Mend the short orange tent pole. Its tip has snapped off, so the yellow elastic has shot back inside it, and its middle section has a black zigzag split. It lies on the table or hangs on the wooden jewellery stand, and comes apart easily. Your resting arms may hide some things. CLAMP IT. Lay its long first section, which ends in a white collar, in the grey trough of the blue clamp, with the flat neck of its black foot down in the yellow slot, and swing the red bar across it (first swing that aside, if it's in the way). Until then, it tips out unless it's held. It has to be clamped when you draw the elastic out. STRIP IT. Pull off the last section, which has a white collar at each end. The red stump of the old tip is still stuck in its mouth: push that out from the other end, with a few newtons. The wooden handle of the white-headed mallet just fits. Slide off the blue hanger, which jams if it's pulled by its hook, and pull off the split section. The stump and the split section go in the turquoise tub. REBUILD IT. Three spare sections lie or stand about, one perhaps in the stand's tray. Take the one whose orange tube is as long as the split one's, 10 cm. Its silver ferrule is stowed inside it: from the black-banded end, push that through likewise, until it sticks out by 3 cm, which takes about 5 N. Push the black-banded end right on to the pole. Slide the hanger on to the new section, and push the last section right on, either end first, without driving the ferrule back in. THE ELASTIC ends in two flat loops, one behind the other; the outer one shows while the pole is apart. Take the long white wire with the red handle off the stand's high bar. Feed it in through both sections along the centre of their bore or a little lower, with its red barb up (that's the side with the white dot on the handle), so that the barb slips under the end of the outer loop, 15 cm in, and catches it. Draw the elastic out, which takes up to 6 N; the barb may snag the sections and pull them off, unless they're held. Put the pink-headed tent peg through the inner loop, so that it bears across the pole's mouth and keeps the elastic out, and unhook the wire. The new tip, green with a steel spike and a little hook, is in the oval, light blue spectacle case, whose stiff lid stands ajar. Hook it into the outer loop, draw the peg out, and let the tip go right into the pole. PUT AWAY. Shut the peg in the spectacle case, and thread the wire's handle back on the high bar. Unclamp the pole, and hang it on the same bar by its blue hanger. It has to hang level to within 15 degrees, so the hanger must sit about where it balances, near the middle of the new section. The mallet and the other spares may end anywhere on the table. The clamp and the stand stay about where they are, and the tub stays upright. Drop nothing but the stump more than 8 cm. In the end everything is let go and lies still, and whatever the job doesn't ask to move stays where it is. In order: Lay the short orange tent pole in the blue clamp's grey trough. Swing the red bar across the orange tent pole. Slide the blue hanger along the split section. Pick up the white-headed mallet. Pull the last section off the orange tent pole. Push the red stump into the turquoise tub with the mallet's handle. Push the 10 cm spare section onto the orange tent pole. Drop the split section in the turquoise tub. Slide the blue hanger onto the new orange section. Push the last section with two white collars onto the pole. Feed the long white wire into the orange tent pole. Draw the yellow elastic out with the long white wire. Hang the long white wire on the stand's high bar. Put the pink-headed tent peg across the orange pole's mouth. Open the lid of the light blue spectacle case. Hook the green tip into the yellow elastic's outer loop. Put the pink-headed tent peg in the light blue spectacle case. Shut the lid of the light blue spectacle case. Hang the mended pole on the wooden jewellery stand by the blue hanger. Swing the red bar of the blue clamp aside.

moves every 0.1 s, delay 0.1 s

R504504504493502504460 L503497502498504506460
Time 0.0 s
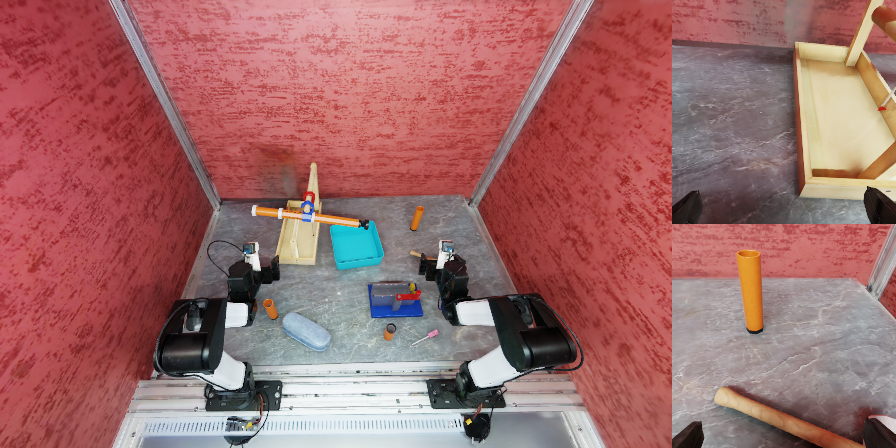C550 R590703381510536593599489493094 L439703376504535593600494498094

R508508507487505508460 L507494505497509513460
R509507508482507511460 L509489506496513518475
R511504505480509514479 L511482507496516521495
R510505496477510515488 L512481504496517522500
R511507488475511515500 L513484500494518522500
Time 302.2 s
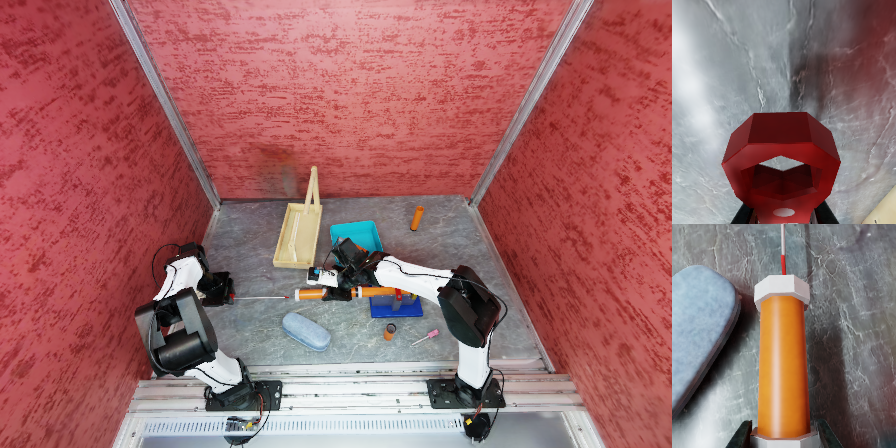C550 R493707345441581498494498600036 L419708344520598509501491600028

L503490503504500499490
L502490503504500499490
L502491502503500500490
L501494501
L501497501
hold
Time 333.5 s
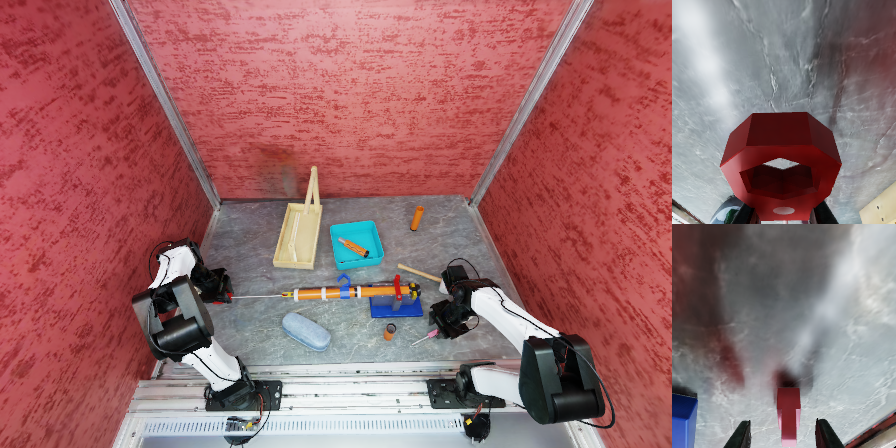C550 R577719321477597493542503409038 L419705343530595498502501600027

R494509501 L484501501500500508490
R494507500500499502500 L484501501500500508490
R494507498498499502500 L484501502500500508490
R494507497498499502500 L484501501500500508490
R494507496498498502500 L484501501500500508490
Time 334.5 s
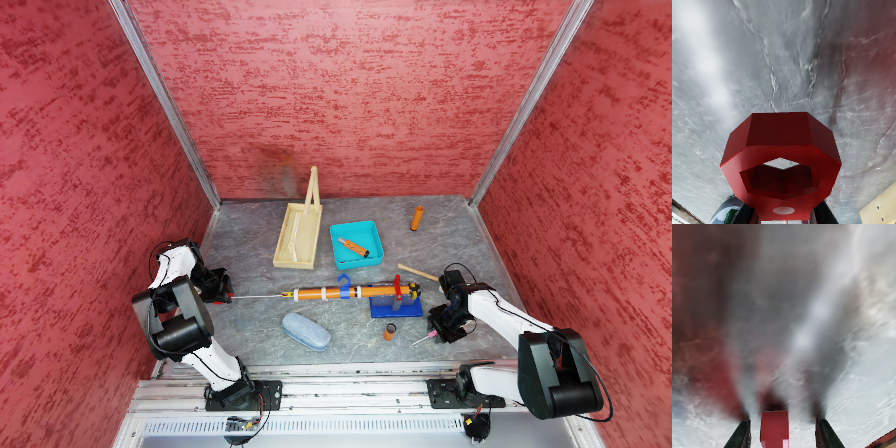C550 R577723318478597491542501409038 L419705343530595498502501600027

R495501501499499502462 L484501501500500508490
R495501501500499502484 L484501501500500508490
R497500501500500502488 L484501501500500508490
R498500501500500501488 L484501501500500508490
R499500501500500501488 L484501501500500508490
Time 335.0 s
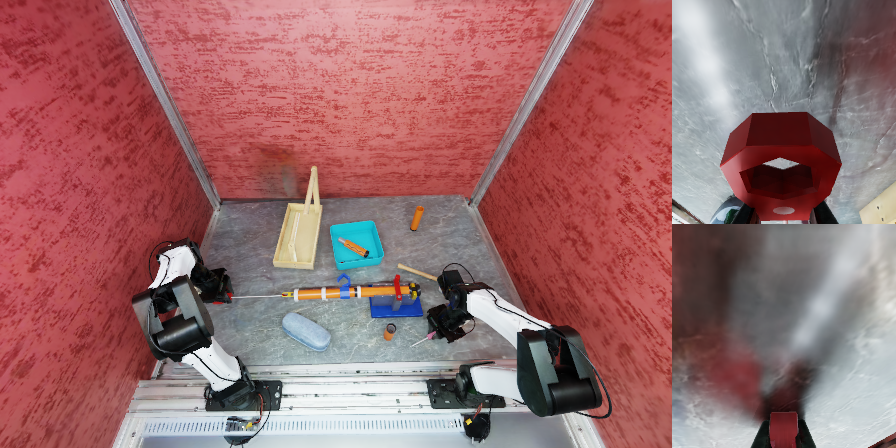C550 R576723319476597490543501410013 L419705343530595498502501600027

L484501501500500508490
L484501501500500508490
L484501501500500508490
L484501501500500508490
L484501501500500508490
L484501501500500508490
L484501501500500508490
L484501501500500508490
R501485501 L484501501500500508490
R501470501 L484501501500500508490
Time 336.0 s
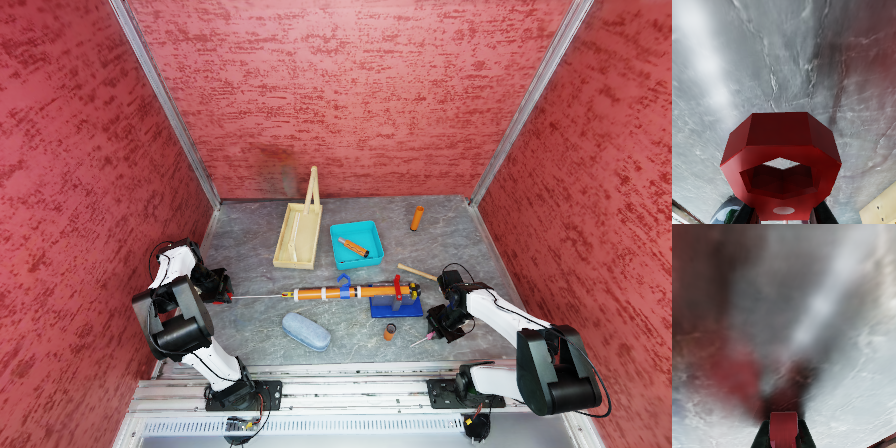C550 R575723319476596490543501410013 L419705343530595498502501600027

R501459506505497501490 L484501501500500508490
R501455509508494501490 L484501501500500508490
R502460509511490502490 L484501501500500508490
R501463510513486502490 L484501501500500508490
R502464511516484502490 L484501501500500508490
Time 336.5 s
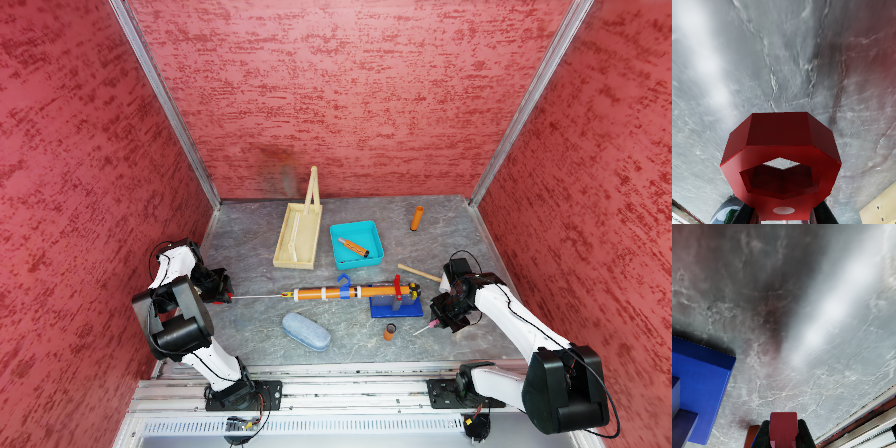C550 R575708325474597500549513414013 L418705343530595498502501600027

R501462513518482501490 L484501501500500508490
R501460514520482500490 L484501501500500508490
R500460514520481500490 L484501501500500508490
R498462515520481499490 L484501501500500508490
R495463515520480499490 L484501501500500508490
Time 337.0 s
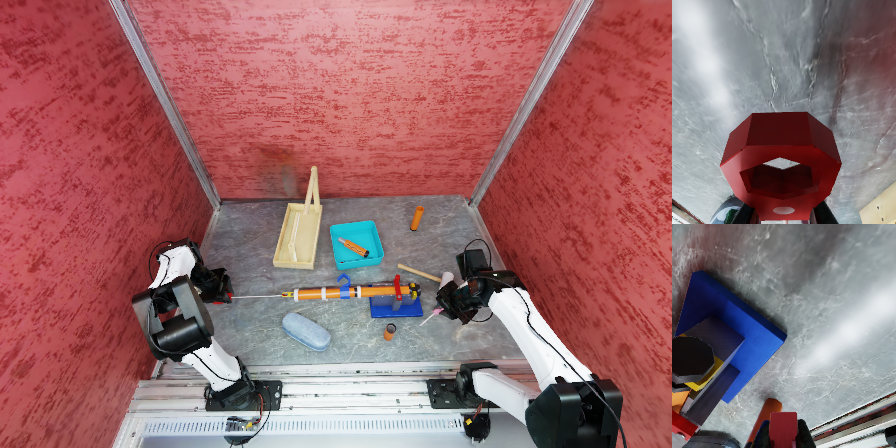C550 R576695330471594517564532430013 L418705343530595498502501600027

R491466517520480499490 L484501501500500508490
R489468519521479499490 L484501501500500508490
R485470524521479500490 L484501501500500508490
R481471528522478501490 L484501501500500508490
R475472533523477502490 L484501501500500508490
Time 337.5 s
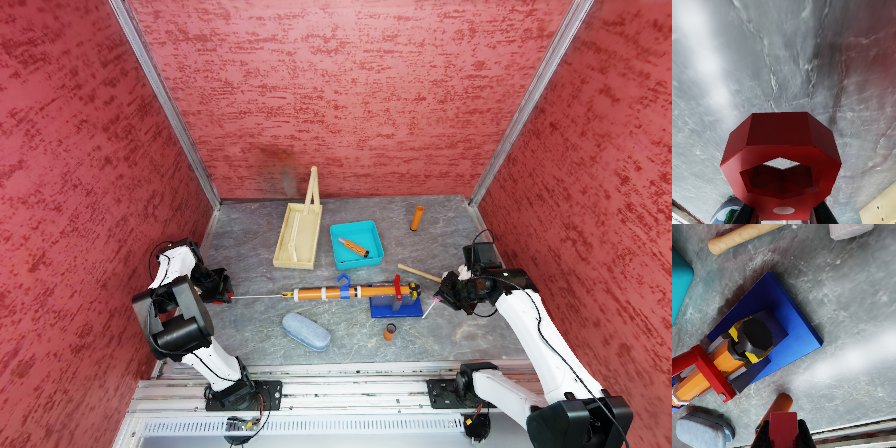C550 R573686335467590528577543453013 L418705343530595498502501600027

R471475536523477502490 L484501501500500508490
R466477537523477503490 L484501501500500508490
R464476538524477503490 L484501501500500508490
R462474537525477504490 L484501501500500508490
R460472537525477505490 L484501501500500508490
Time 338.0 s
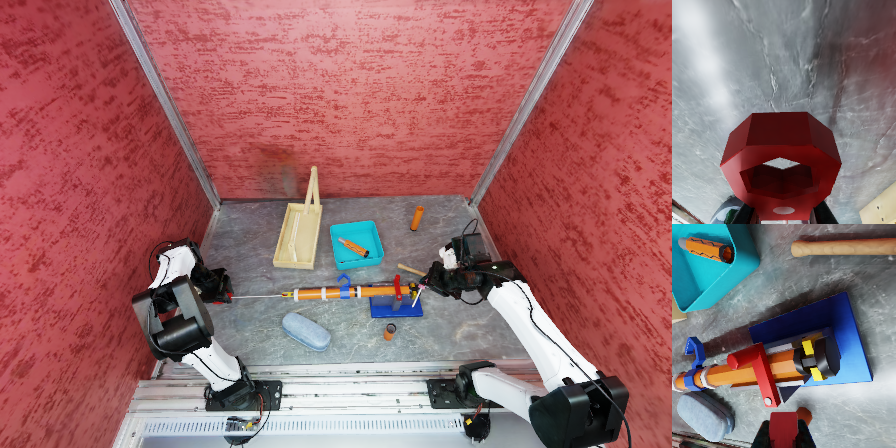C550 R562683345456584533585551484013 L418705343530595498502501600027

R458470535526477505490 L484501501500500508490
R457470533526477505490 L484501501500500508490
R456469530526477506490 L484501501500500508490
R456468528526478506490 L484501501500500508490
R454468526527478507490 L484501501500500508490
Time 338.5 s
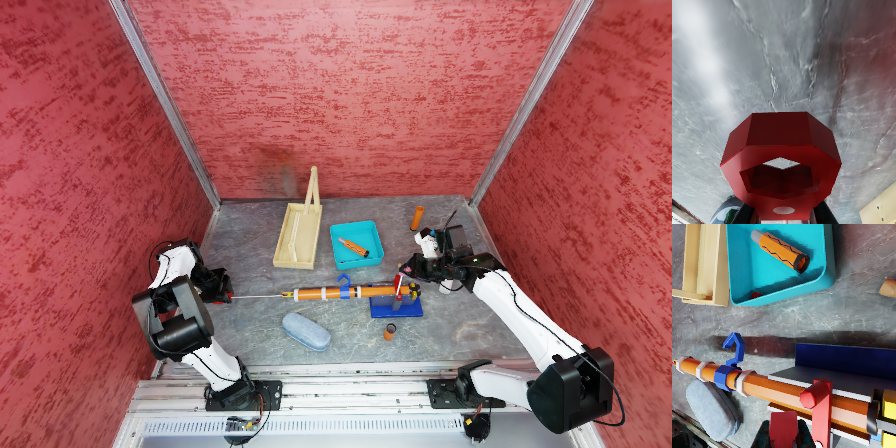C550 R548680353444575535582554517013 L418705343530595498502501600027

R453467523527478507490 L484501501500500508490
R452467521527478507490 L484501501500500508490
R452466519527478508490 L484501501500500508490
R452465516528478508490 L484501501500500508490
R452465513528478509490 L484501501500500508490
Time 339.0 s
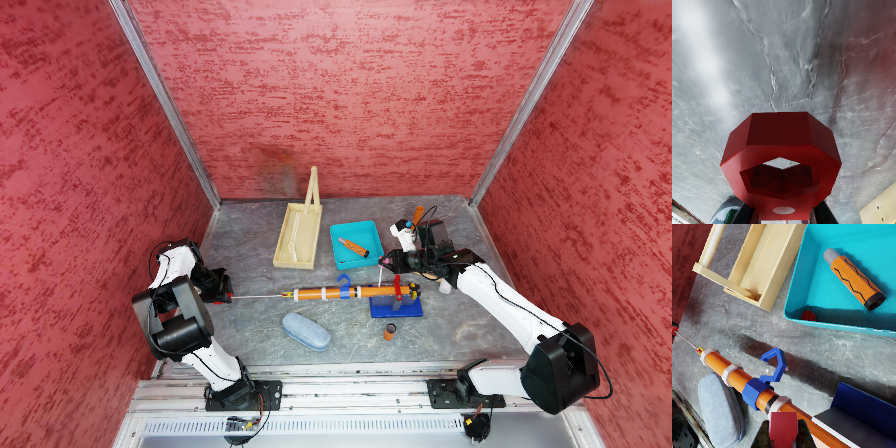C550 R532677358431564533571552547013 L418705343530595498502501600027

R451464510528478509490 L484501501500500508490
R451464508528478510490 L484501501500500508490
R451464505528479510490 L484501501500500508490
R452464502528479511490 L484501501500500508490
R452463498528479511490 L484501501500500508490
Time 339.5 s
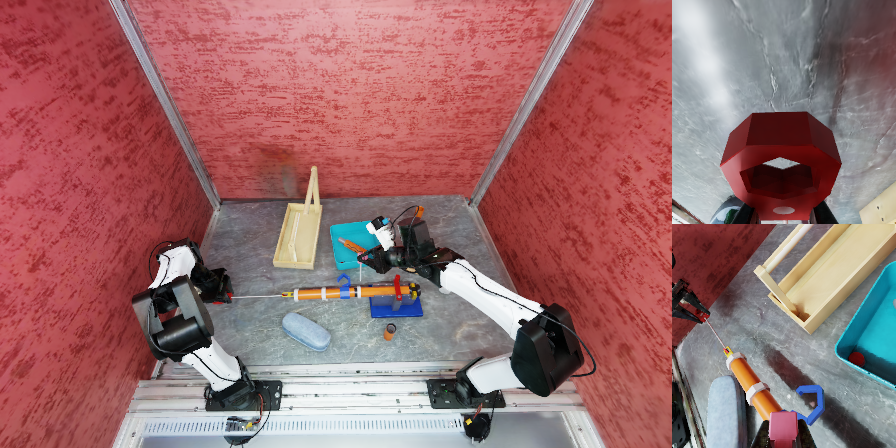C550 R516675358420553527553543573013 L418705343530595498502501600027

R452462496528479512490 L484501501500500508490
R453462493528479512490 L484501501500500508490
R454463491528480513490 L484501501500500508490
R455466488528480513490 L484501501500500508490
R456468485528480513490 L484501501500500508490
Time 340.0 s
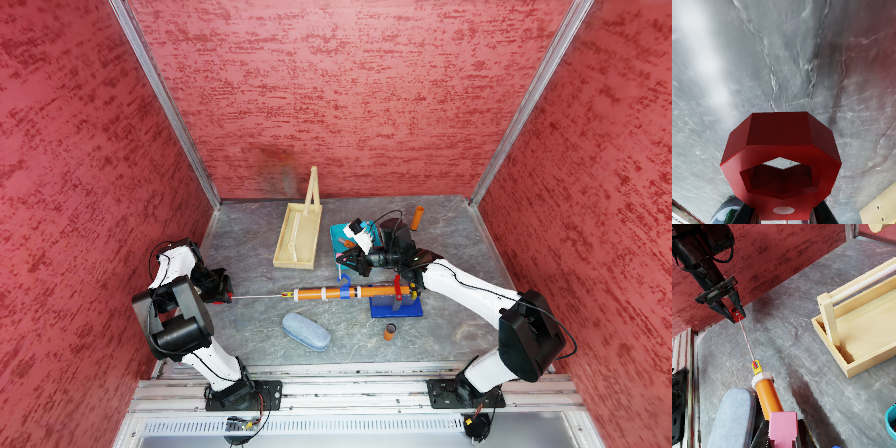C550 R500671355410540517530528591013 L418705343530595498502501600027

R459481484526480510490 L484501501500500508490
R464490484524482507490 L484501501500500508490
R473494488520486506490 L484501501500500508490
R480496490517488504490 L484501501500500508490
R484496492515490504490 L484501501500500508490
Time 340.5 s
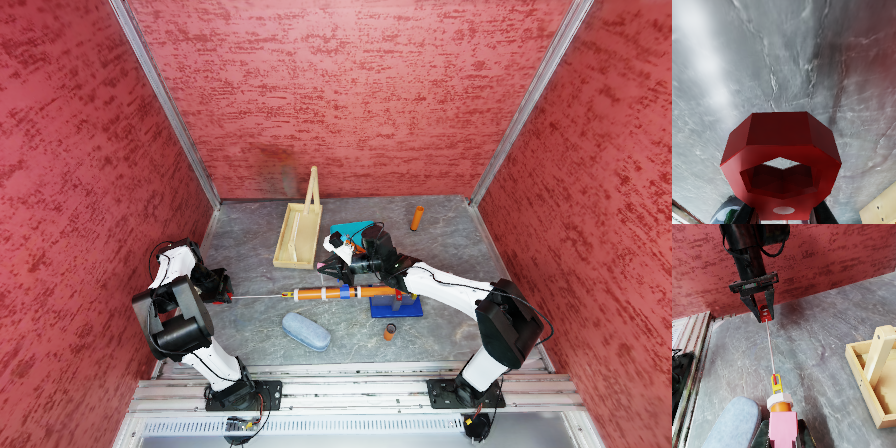C550 R489675349407536505510512599013 L418705343530595498502501600027

R486497493513491503490 L484501501500500508490
R487498493511492503490 L484501501500500508490
R488496494510493503490 L484501501500500508490
R490493495509494504490 L484501501500500508490
R490492496508494504490 L484501501500500508490
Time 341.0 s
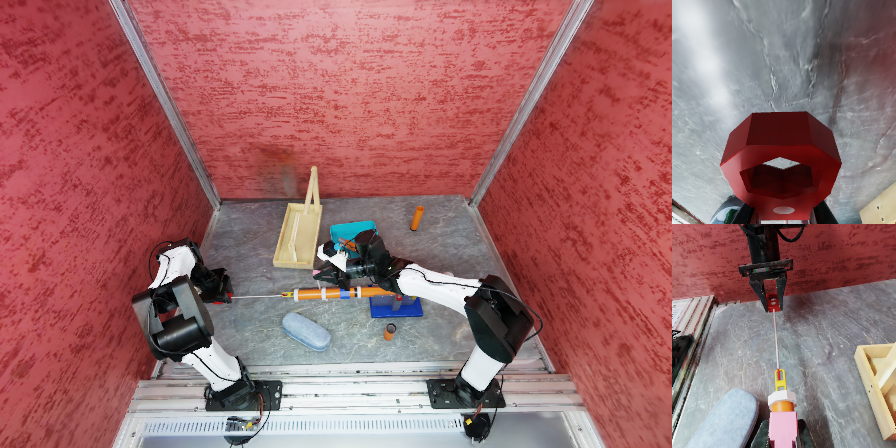C550 R486680347408538501503505600013 L418705343530595498502501600027

R490492496508495504490 L484501501500500508490
R490494496508495504490 L484501501500500508490
R490493496508495504490 L484501501500500508490
R492491497507496504490 L484501501500500508490
R493489499506497505490 L484501501500500508490
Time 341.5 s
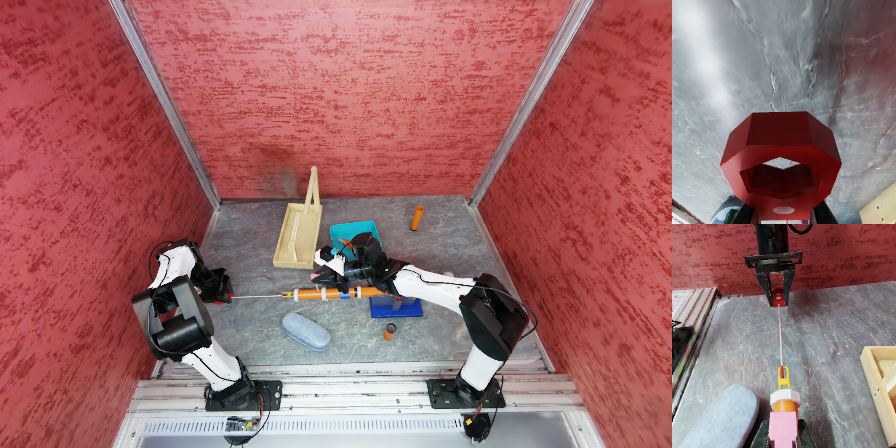C550 R485683345408540499500502600013 L418705343530595498502501600027

R494487499505497505490 L484501501500500508490
R494487499505497505490 L484501501500500508490
R494488499505497504490 L484501501500500508490
R494488499505497504490 L484501501500500508490
R495488499504498504490 L484501501500500508490
